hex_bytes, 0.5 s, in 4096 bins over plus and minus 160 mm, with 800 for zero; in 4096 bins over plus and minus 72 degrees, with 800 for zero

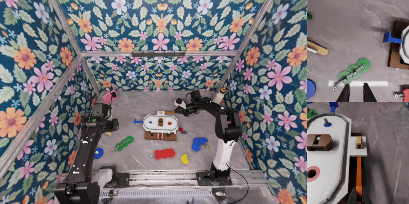R 166 769 542, -83 55 8, 11 1 99, 6. L -234 680 371, 11 89 44, 98 -16 9, 20. Camera 883, 0 77 64, 100 0 0

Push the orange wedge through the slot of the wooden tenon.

7C080885F8037FF7FEFFF7FC793801835835849C82
